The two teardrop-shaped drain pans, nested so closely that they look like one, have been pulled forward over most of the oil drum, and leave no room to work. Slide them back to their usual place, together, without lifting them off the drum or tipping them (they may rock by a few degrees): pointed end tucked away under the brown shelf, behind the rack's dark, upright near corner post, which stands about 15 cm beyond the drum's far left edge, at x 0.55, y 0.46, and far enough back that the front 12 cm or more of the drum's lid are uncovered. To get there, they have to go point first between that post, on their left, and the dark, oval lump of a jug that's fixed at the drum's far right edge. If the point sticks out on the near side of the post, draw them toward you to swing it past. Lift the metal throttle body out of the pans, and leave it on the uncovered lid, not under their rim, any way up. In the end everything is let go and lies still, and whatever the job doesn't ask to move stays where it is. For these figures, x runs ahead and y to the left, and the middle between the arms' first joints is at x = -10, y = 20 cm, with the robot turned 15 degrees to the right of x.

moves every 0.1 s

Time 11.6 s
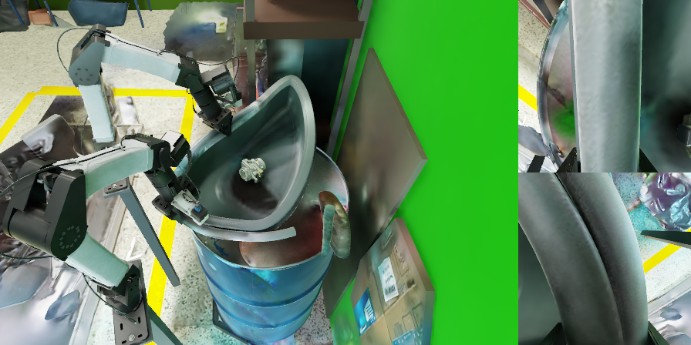C550 R453683362523597494437510423055 L474681442531595506570481432038

R510490549501497496500 L499496552507496502500
R510490541501497495500 L499496544507495502500
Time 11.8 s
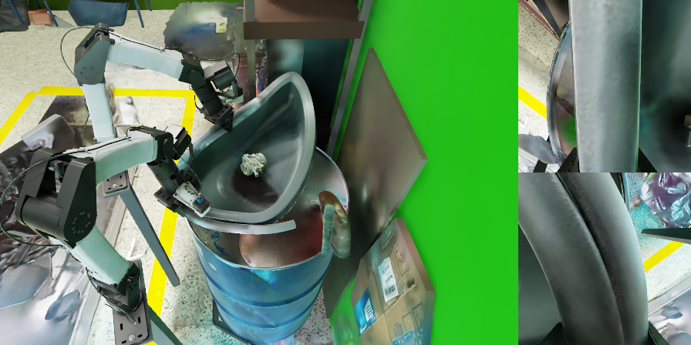C550 R454683369522597493438508422056 L474681448532595506570481431037

R515490541502496495500 L500497545507494502500
R519491541502496495500 L503498546507493502500
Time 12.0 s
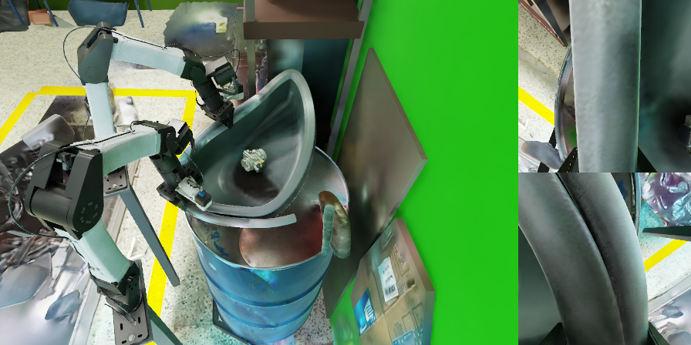C550 R454683373522597492438508422056 L475681452532595505570480432037

R527491544503494495500 L507499549507492502500
R531492543503492494500 L508499548508491503500
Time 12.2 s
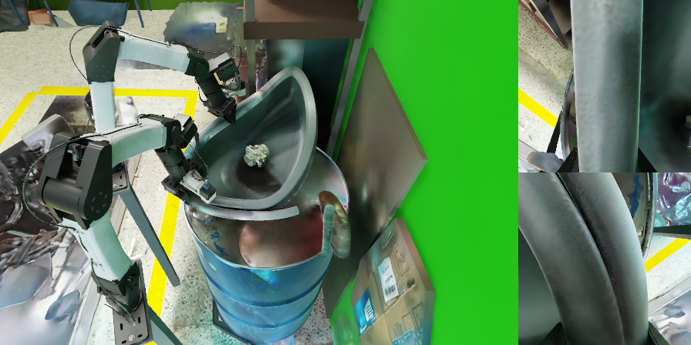C550 R457683378522597492439508421056 L477682458532595505571479433037

R537491534503491495500 L509498540508489503500
R542491528503490495500 L511497534508488503500
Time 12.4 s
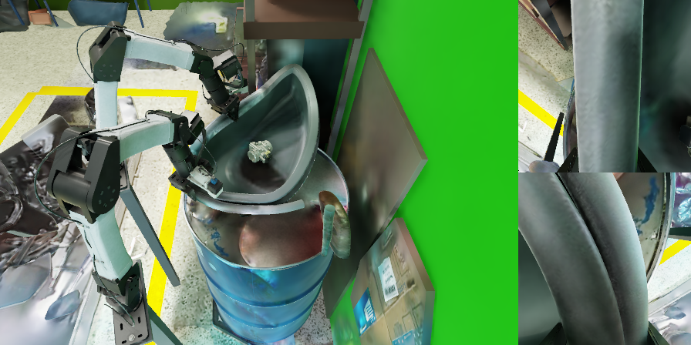C550 R461683381522597493441507420056 L480682461532594505573479435037

R546492522503489495500 L512497529508487504500
R549492520503488494500 L513497527509486504500
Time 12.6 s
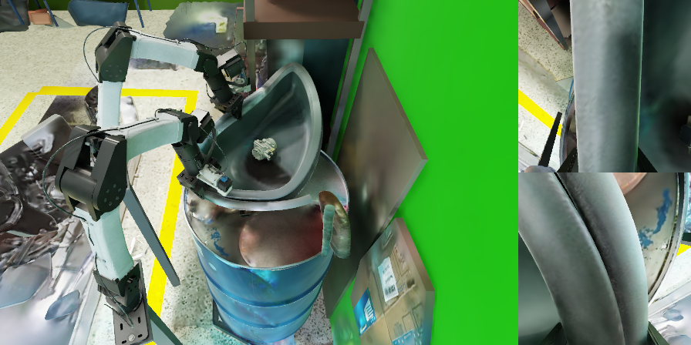C550 R467683382521598494443507418055 L482682463532595505575479437037

R552493518503487494500 L515496525509486504500
R555493516503487494500 L516495522510485504500
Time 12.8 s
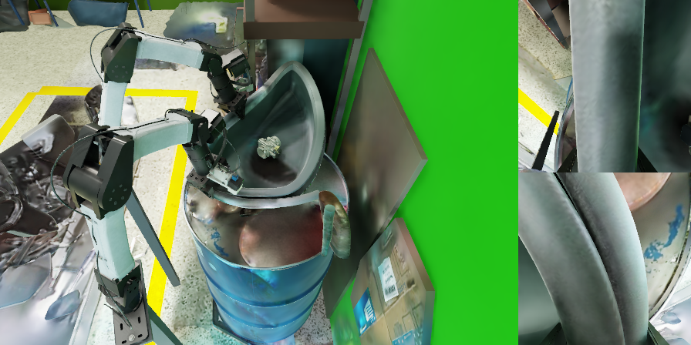C550 R473683383521598495447507415055 L485683464530595506578479441037

R548493515503488494500 L514495520511487503500
R549493514503488494500 L513495518511486503500
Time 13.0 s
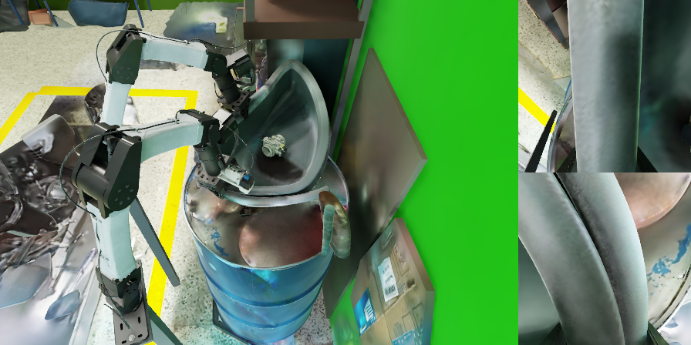C550 R479683383521598496451507413055 L487683464530595507580479444037

R551493513502488494500 L514495516511485503500
R547494514503489494500 L513494516511486503500
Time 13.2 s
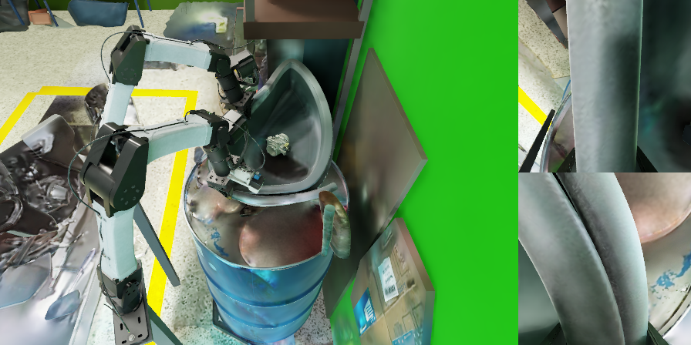C550 R484683383521598497454507412055 L489683464529595508582480446038

R546494512503488493500 L511494513511486503500
R543495511503489494500 L508494511510486503500
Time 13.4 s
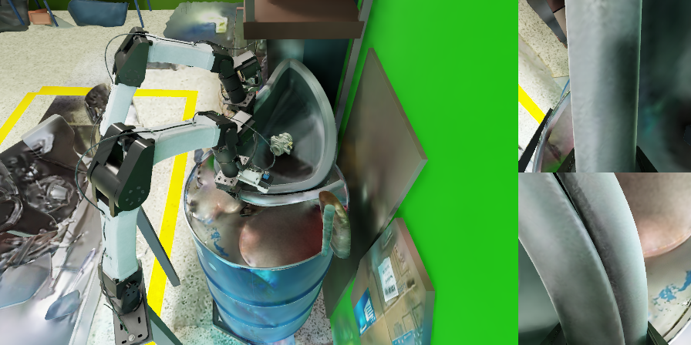C550 R490683382521598498459507409055 L492683464528596510585481450038

R539495512503490494500 L507494512510487502500
R536495512503490494500 L505494511510487502500
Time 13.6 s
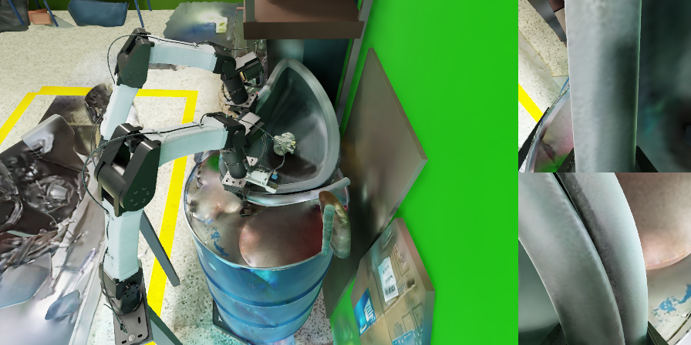C550 R494683381521598499462508408055 L493683463527596511586481453038

R532495511503491494500 L504494510510488502500
R530495511503492494500 L503494509510489502500
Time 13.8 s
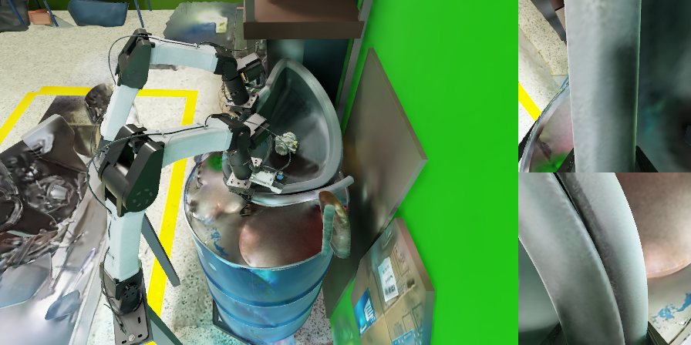C550 R498682380521598500465508407055 L494683462526596512588481456038

R527496512503493495500 L503494510510489502500
R522496514504494495500 L502494512510491502500
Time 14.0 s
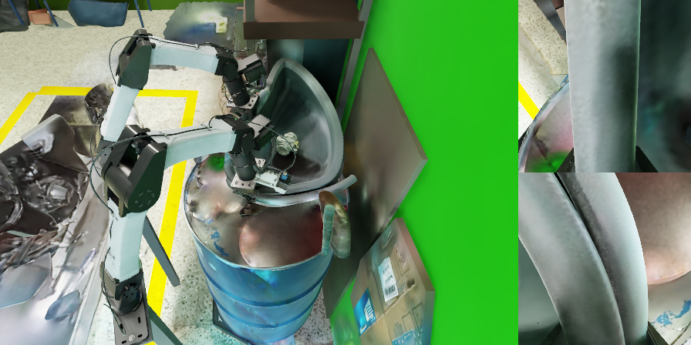C550 R500682379521598501467508406055 L494683461526596513589482458038

R520496514504495495500 L501494512510491503500
R519496514504495495500 L501494511509491502500
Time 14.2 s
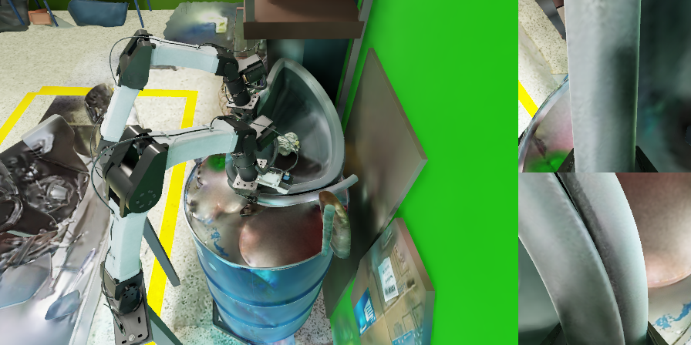C550 R501682379521598501468508406055 L494683461525596513589482459038

R521496513504495495500 L502494511510491502500
R522496513504494495500 L501495511510491502500
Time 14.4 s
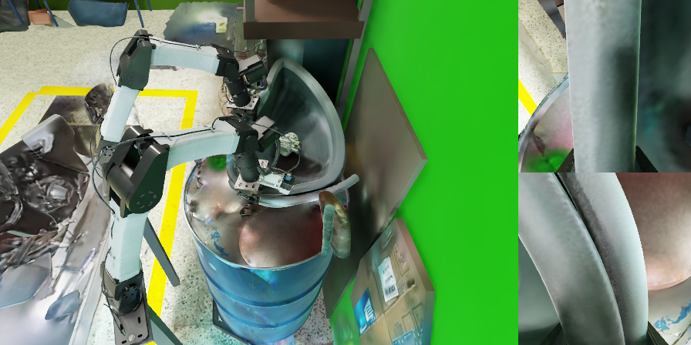C550 R502682378521598501470508405055 L494683460525596513590482460038

R521496514504495495500 L501495511510491502500
R518497515504496495500 L501495513510492502500
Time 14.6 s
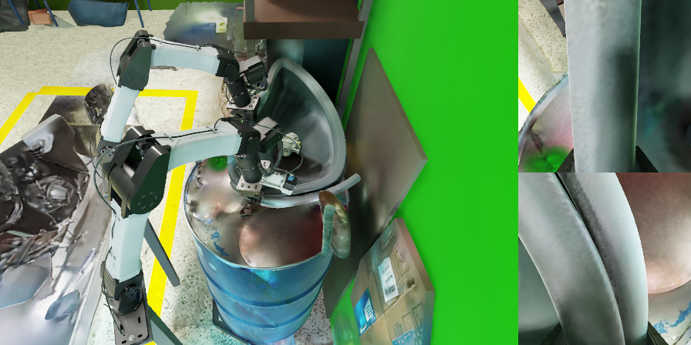C550 R503682378521598501471508405054 L494683459524596513591482461038

R515497517504497495500 L501495514510493502500
R514497517504497495500 L501495515510493502500
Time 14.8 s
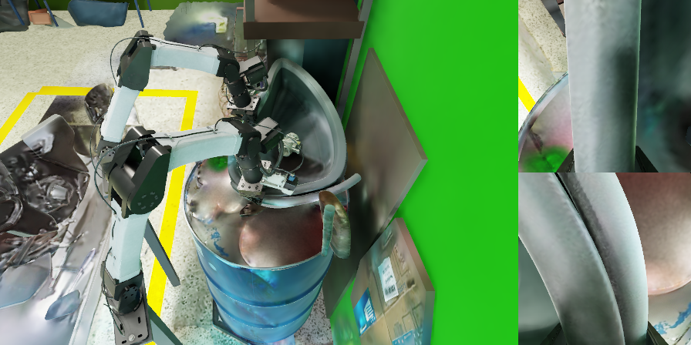C550 R503682378521598502471508404054 L494683459524596513591483462038

R514497517504497495500 L501494515510494502500
R513497517504497495500 L501494515510494501500
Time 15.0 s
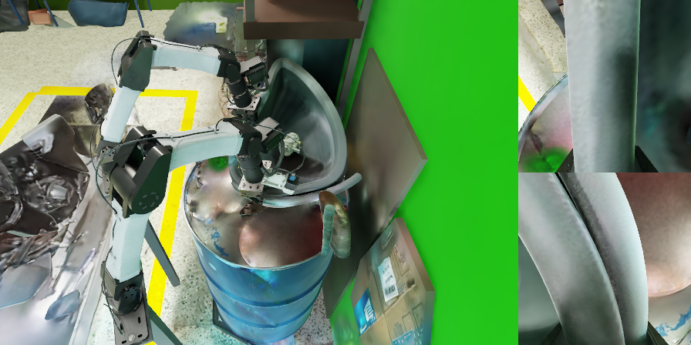C550 R505682378522598502472508404054 L495683460524596515591483462038

R511496515504498496500 L499494514509494501500
R508496512503499497500 L497494512508495501500
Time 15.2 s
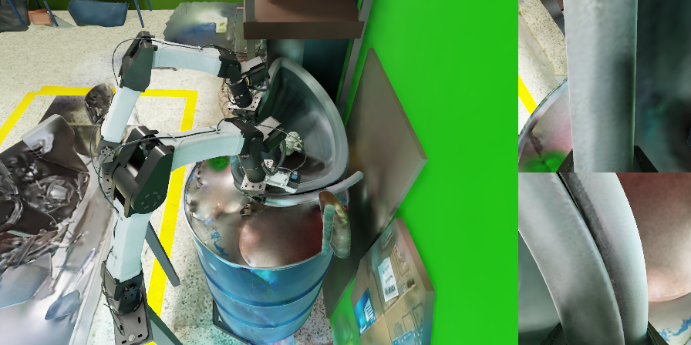C550 R506682379523597503474509404054 L495683460523596518592485463038

R505496511503500498500 L497495511506496501500
R502496508503501498500 L497495509505497501500
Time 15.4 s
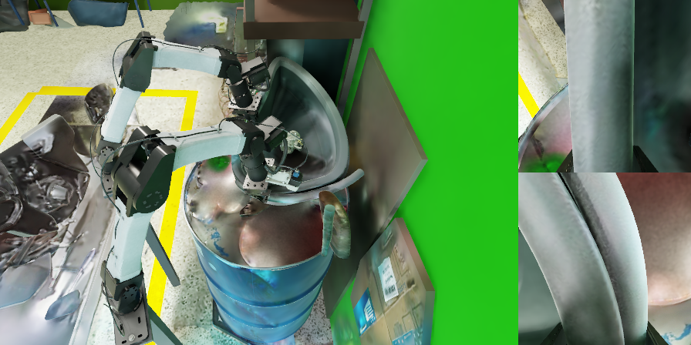C550 R507682380524597503476510403054 L495683461523595520592486464038

R500497506503502499500 L498495507503498500500
R499497504502502500500 L498495506
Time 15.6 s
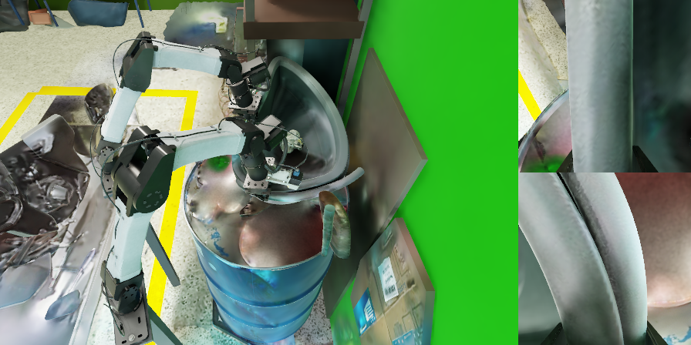C550 R508682381525597504476511404054 L495683462522595522593487465038

R498498503 L499496504
R498498501 L499496502
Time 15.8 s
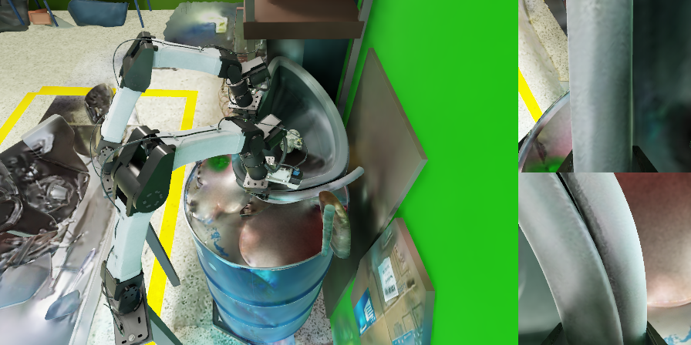C550 R508682381525597505476511404054 L495683463522595523593487465038

R498499501 L499497501
R498499500 L500497501
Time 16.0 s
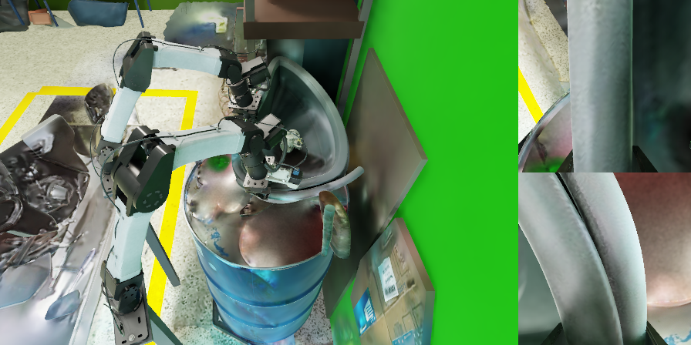C550 R508682382526597505476511404054 L495682463522595524593488465038

R498499500 L500497501
R499500500501501500534 L500499500499500499532
